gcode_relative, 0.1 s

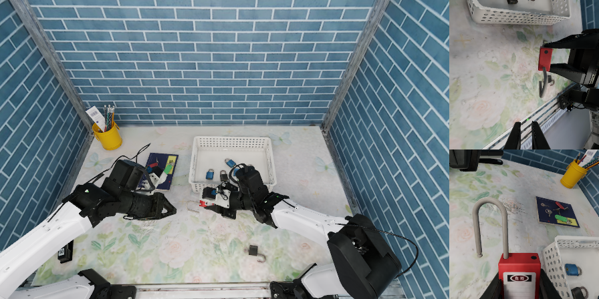R 254 -14 147, 25 82 -51, 95 -12 28, 38. L 196 95 199, 20 -63 -75, -21 -77 60, 13. Camera -130 -51 868, 64 -2 -77, -1 -100 1

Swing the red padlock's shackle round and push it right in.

T1 G91 G1 X0.0 Y0.6 Z0.1 A0.0 B0.0 C0.0 S0.0
T2 G91 G1 X0.0 Y0.0 Z0.0 A0.0 B0.0 C0.0 S12.5
